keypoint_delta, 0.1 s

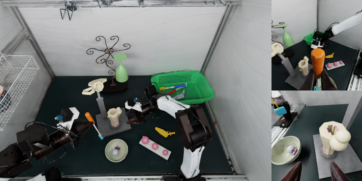R -41 740 437, -87 45 -19, -17 9 98, 54. L -179 537 297, 72 20 66, 68 -2 -74, 15. Camera 878, 0 76 65, 100 0 0

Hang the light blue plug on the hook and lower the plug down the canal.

R505498534503504503504505493 L519490510456494547472494518
